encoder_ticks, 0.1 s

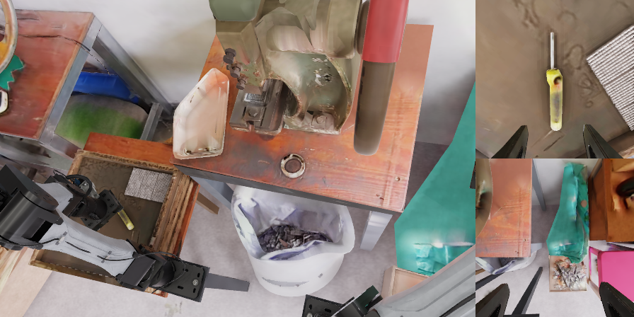R joints -41 90 110 -88 -17 -36, 276 -391 320, 46 -2 -89, -2 -100 1, 92. L joints 67 110 39 -11 2 13, 117 479 -68, 9 12 -99, 81 -59 0, 56. Camera 43 -188 870, 29 32 -90, 25 -93 -25
1585,3075,3302,1052,1855,1634,92,2808,3298,2496,1924,2070,2192,56

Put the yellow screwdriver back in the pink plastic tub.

1585,3075,3302,1052,1855,1634,92,2812,3345,2478,1975,2074,2190,57
